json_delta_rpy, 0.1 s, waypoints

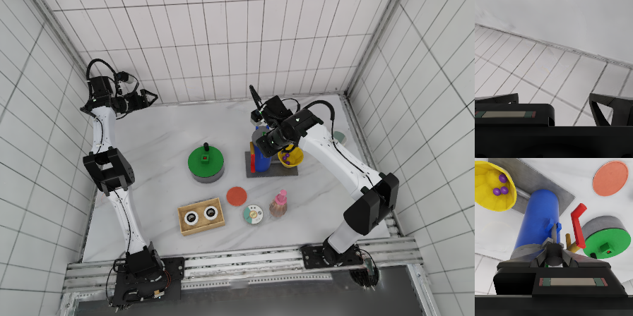R 329 -102 219, 35 21 -92, -52 86 0, 23. L 625 340 176, 63 -57 -52, 29 80 -53, 95. Camera -121 13 933, 50 -2 -86, -7 -100 -2

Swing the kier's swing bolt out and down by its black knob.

{"right": {"position": {"x": 0.3, "y": 3.2, "z": 15.2}, "rotation": {"roll": 1.1, "pitch": -14.1, "yaw": -1.5}, "grip": 0.20}, "left": {"position": {"x": 0.0, "y": -0.2, "z": 0.7}, "rotation": {"roll": 0.0, "pitch": 0.2, "yaw": 0.0}}}
